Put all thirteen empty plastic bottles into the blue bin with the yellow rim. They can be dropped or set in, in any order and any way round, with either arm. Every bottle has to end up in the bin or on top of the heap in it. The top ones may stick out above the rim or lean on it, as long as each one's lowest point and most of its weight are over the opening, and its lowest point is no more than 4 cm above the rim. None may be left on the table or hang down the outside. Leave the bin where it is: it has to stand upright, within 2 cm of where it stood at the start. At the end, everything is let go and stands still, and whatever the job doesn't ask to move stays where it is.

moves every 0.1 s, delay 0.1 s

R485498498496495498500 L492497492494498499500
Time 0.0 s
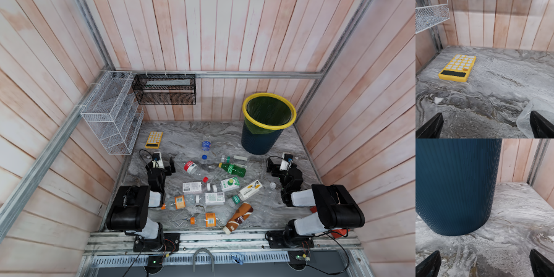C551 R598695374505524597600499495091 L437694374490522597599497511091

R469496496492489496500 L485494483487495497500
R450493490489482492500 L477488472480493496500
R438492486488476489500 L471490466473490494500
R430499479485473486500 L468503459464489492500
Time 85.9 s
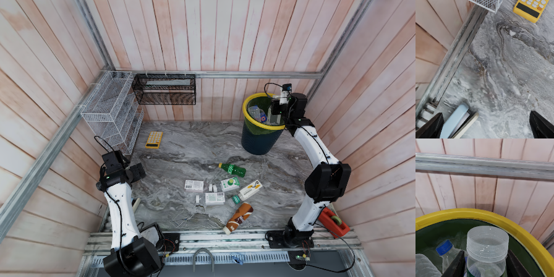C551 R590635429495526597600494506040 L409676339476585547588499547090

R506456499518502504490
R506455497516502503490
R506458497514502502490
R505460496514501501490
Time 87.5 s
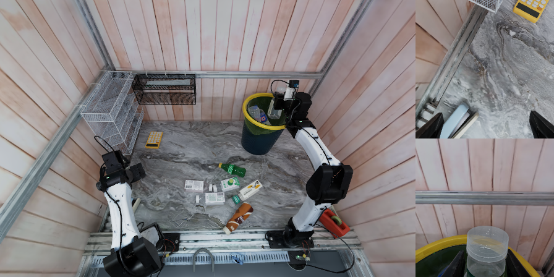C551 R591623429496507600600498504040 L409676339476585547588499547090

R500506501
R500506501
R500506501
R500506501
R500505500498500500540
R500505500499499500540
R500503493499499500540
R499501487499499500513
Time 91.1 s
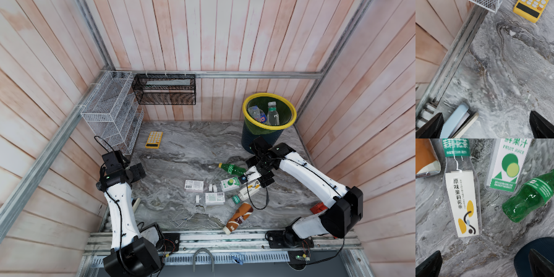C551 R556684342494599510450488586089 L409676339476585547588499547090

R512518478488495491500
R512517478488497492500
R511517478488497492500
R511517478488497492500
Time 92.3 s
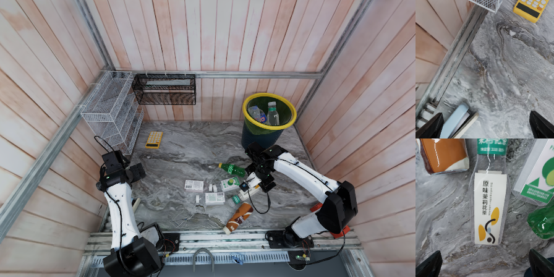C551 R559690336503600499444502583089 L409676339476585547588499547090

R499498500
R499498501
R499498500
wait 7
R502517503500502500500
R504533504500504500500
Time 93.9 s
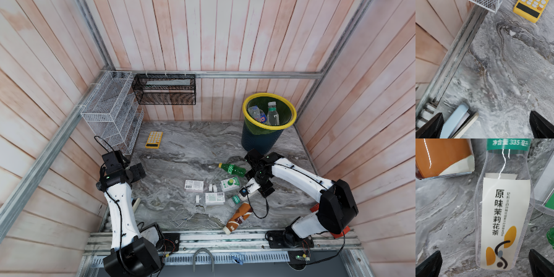C551 R560702333503600497444505583089 L409676339476585547588499547090

R496529512503502501500
R496524511502502501500
R498519508
R499516507
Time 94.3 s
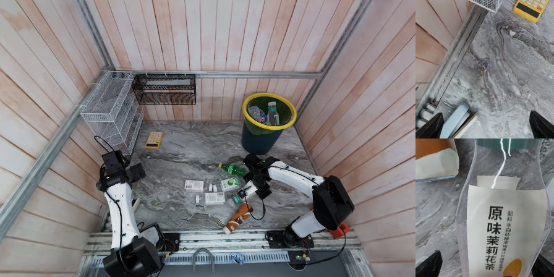C551 R559710335502600498444503583089 L409676339476585547588499547090

R500512505500502500460
R501510504500502499460
R501508503500502499460
R502507502499502499460
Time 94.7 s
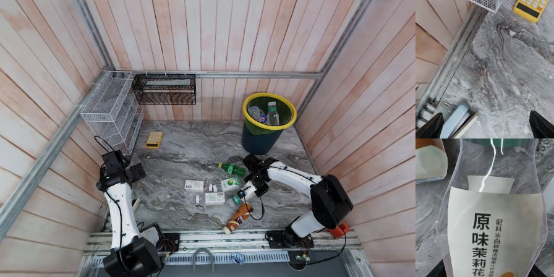C551 R559711336501600500444501583061 L409676339476585547588499547090

R503507501499502499460
R503506501499502499460
R503495501499502499490
R503484501
R502462502
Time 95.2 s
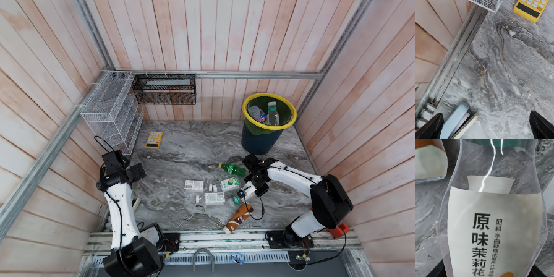C551 R559711336501600499445501583061 L409676339476585547588499547090

R501442503
R501425511504510505490
R506418513506518510490
R509417517508526515490
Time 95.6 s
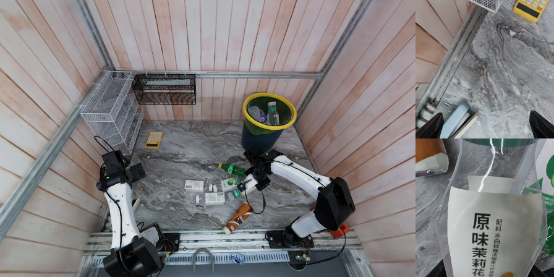C551 R558696340499600503448497585061 L409676339476585547588499547090

R508417520509530518490
R504417525510531521490
R501416529511532523490
R500416532512532524490
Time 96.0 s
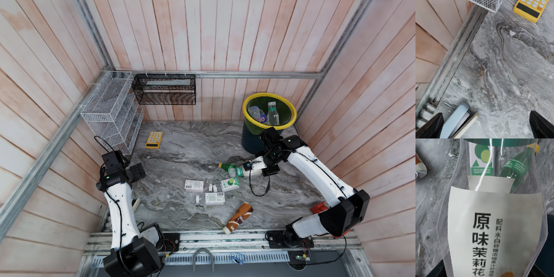C551 R561671349485597517477480595061 L409676339476585547588499547090

R499417534512531525490
R498421538512531526490
R498425542511531526490
R500427545512531528490
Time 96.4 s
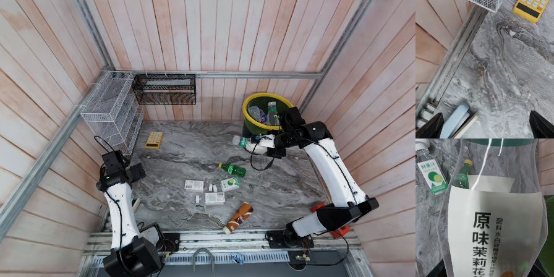C551 R562645362472588539514463592061 L409676339476585547588499547090

R501428548513531529490
R504434551514531530490
R504438556515530531490
R506449562517530532490
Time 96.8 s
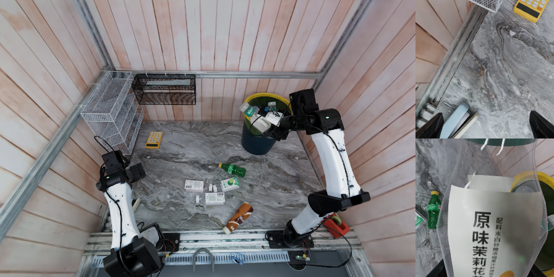C551 R563627376468575557550462578061 L409676339476585547588499547090

R507454569520529532490
R508465571523529533490
R510473575525529533490
R511484571527529535490
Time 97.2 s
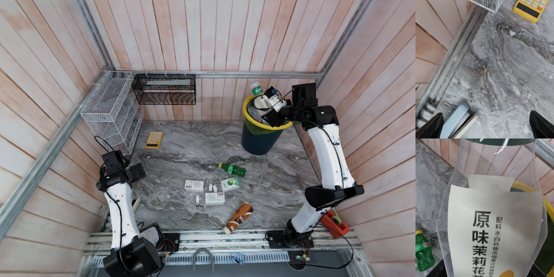C551 R566625393469563571578473557061 L409676339476585547588499547090

R513476564533529536490
R512475550534526535490
R510475541534523534490
R507467527530516526490
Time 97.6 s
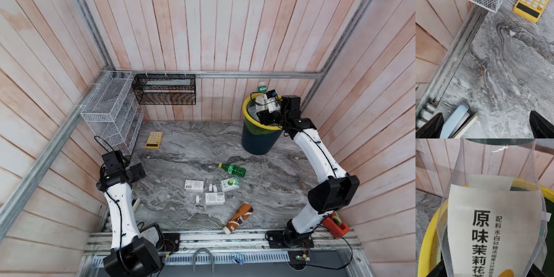C551 R569640410477548585595491531061 L409676339476585547588499547090

R507456517528511518490
R505459508521507510490
R504460504517505506490
R504462502514504504490
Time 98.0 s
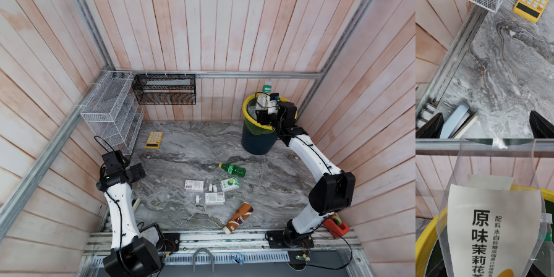C551 R570641415480533592598503521061 L409676339476585547588499547090

R503462501513503503490
R503462501513503503490
R503462501513503503490
R502463501513502503490
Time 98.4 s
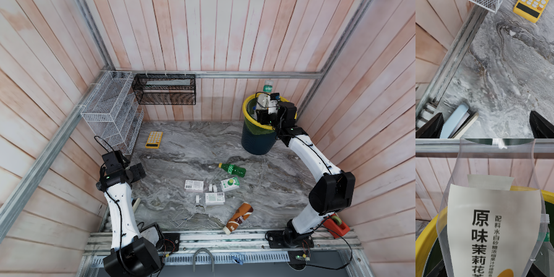C551 R571640416481532593598503519061 L409676339476585547588499547090

R500466500512501503490
R500470499510500502490
R499478499507500501490
R499488500504500501490
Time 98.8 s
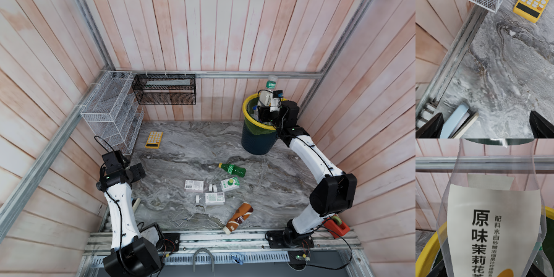C551 R571634416482524595598503517060 L409676339476585547588499547090

R498495501
R498499501
hold
hold
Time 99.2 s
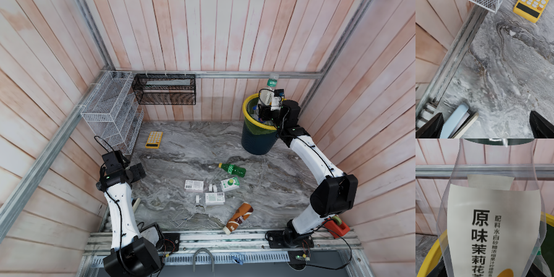C551 R571631416482521596598503518060 L409676339476585547588499547090

hold
hold
R500503501
R500504501
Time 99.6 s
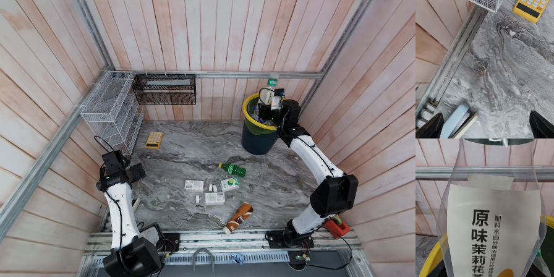C551 R571631416482520596598503518060 L409676339476585547588499547090

R500504501
R500503500499500500531
R500503499499500500531
R501500493499500499527
R503498487
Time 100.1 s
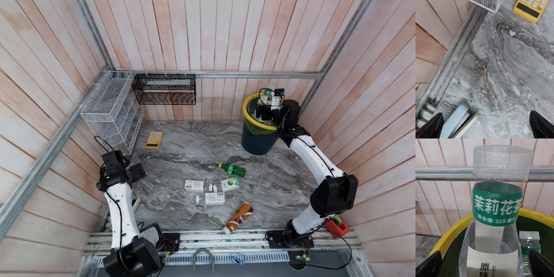C551 R571631416482520596598503518090 L409676339476585547588499547090

R506487469
R509478452
R502489439495494492500
R493506436492490485500
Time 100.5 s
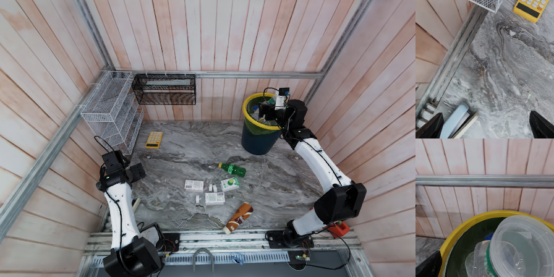C551 R573622408482516597598503518090 L409676339476585547588499547090

R481535439486484476500
R473557443482479470500
R470570445479476466500
R470573443480473464500
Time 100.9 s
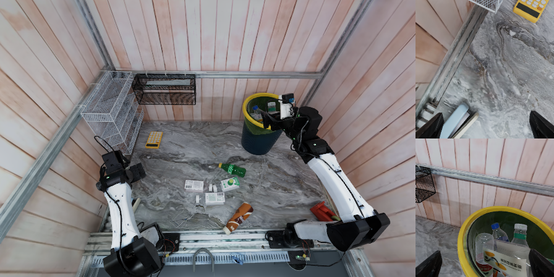C551 R568619388473522594594487530090 L409676339476585547588499547090

R471573440481471463500
R473573437482470463500
R475574436482469464500
R478575436481469465500
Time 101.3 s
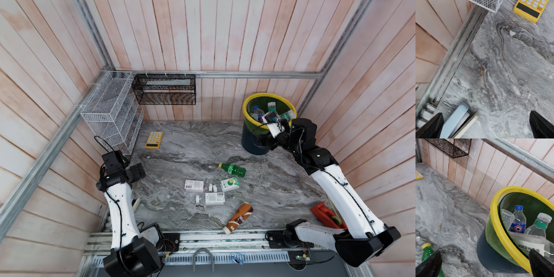C551 R558631371460542581575465555090 L409676339476585547588499547090

R482576436481468465500
R484577435480468466500
R488576434480468466500
R491575433480468466500
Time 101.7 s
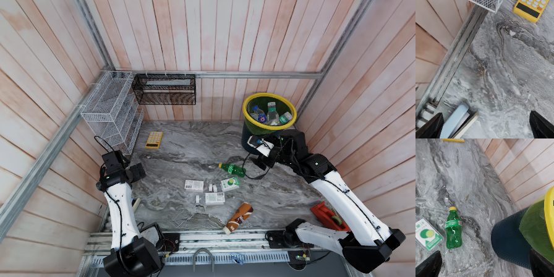C551 R549646354454563562543454578090 L409676339476585547588499547090

R496573433481468466500
R499572434481468466500
R503572435481468465500
R505571437481469464500
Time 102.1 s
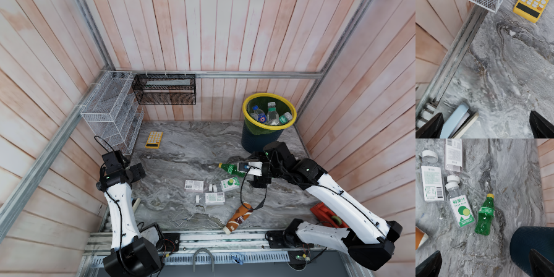C551 R542659336456581539503457590090 L409676339476585547588499547090

R508570438482469463500
R511567439483469463500
R514562442485469463500
R516558444486469463500
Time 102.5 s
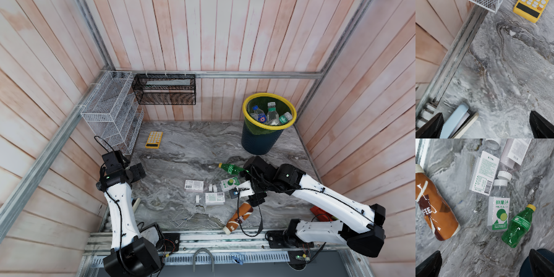C551 R536674320470594518463471589090 L409676339476585547588499547090

R519552451488473466500
R522547456489477469500
R527534470491486475500
R529524481492492480500
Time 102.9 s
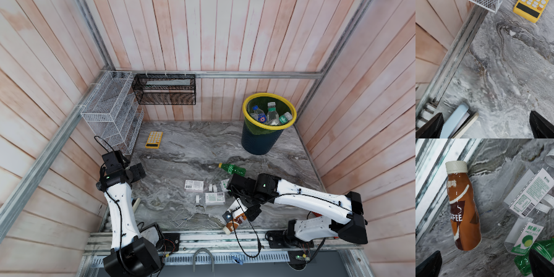C551 R532685307487599506437487576090 L409676339476585547588499547090

R530518488494496483500
R530517489494497484500
R529516489494497484500
R529517489494497485500
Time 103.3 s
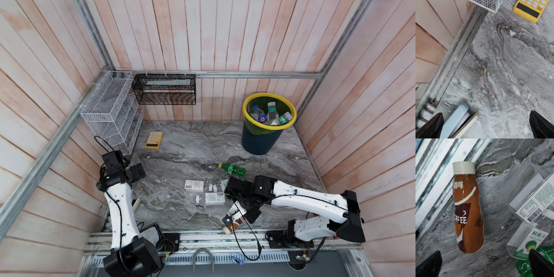C551 R533687306490599506434489574090 L409676339476585547588499547090

R527515490494498486500
R522510492495499489500
R514504494497499493500
R508501496498500496500
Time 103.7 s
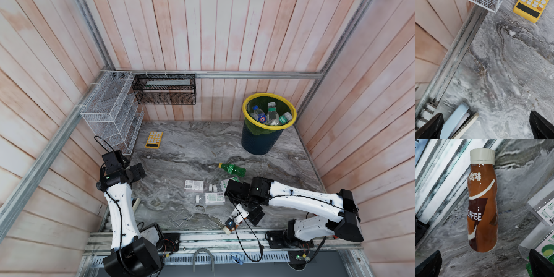C551 R538690304500600502432499573090 L409676339476585547588499547090

R505500498
R503500499
hold
hold
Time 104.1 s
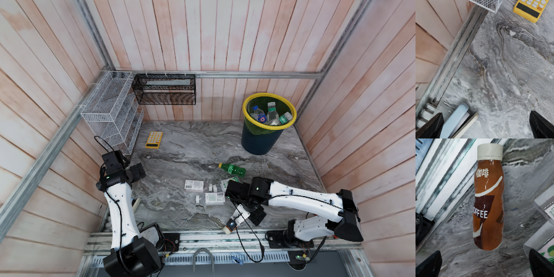C551 R540691303503600501431502573090 L409676339476585547588499547090

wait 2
R498517500
R497533501
R496545501
R490545503501501504500
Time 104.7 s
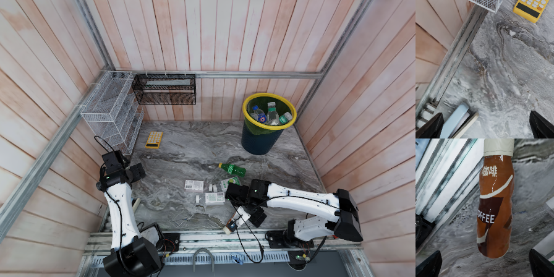C551 R542697302507600499431506573090 L409676339476585547588499547090

R486537505502501506500
R484530506502501507500
R484522506502501507500
R486518505502501506500
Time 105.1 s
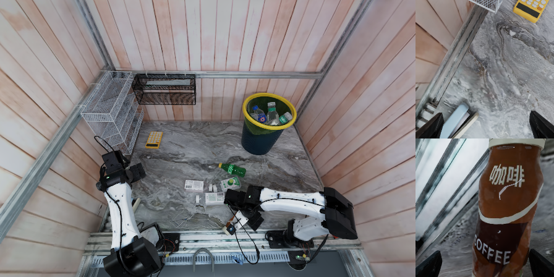C551 R543710302508600499431506573090 L409676339476585547588499547090

R488512505502501505500
R490509504502501505500
R491505504501501504460
R493503503501500503460
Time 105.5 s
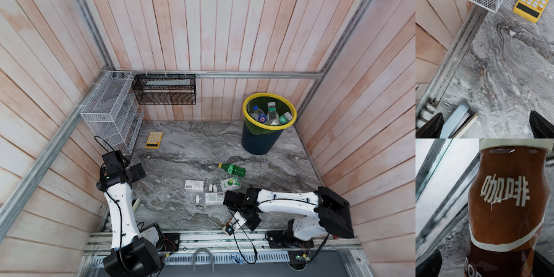C551 R541714302505600499431504573081 L409676339476585547588499547090

R493501503501500503460
R494500503501501502460
R495500502501501502460
R495499502501501502460
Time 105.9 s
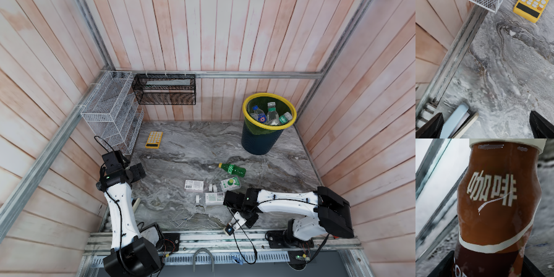C551 R541714302505600499431504573059 L409676339476585547588499547090

R495488502
R495477502
R495455503
R495436502
R501425513503507507490
